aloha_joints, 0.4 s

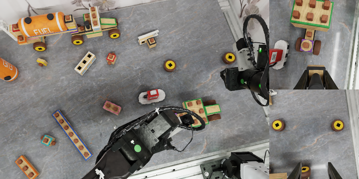R joints -11 72 55 -43 -3 -6, 309 -354 155, 50 -4 -87, -7 -100 0, 47. L joints -63 102 77 -36 9 16, 180 -95 121, 9 -48 -87, -99 -16 -1, 31. Camera 162 7 759, 26 -6 -96, -22 -98 0
[-1.108, 1.784, 1.339, -0.626, 0.150, 0.285, 0.33, -0.193, 1.257, 0.962, -0.748, -0.058, -0.100, 0.50]

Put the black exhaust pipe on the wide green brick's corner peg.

[-1.160, 2.021, 1.750, -0.812, 0.184, 0.340, 0.00, -0.193, 1.257, 0.962, -0.748, -0.058, -0.100, 0.51]
